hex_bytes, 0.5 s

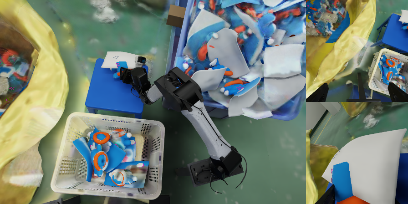R -42 831 511, -46 42 78, 80 57 16, 65. L -431 424 118, -11 90 43, 96 -1 27, 95. Camera 1300, 11 92 38, 99 -11 0

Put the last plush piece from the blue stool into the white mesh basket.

8A04CF59F8197F57DABE7800800800800800800000
